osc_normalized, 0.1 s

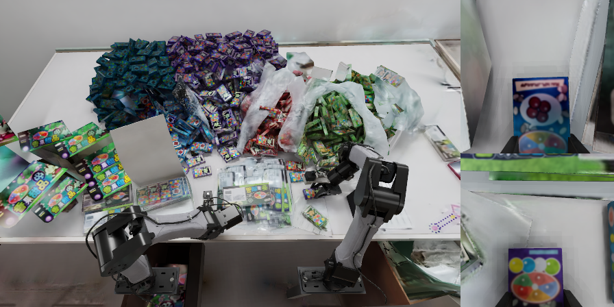R 315 -316 18, -16 49 -86, 99 10 -12, 41. L 196 113 18, 41 18 -89, 12 -98 -14, 38. Camera -96 4 917, 56 2 -83, 0 -100 -3

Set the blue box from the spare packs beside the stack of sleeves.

[0.000, 0.000, 0.000, 0.000, 0.000, 0.000, 0.16, -0.002, 0.011, -0.007, -0.001, 0.001, 0.005, 0.23]
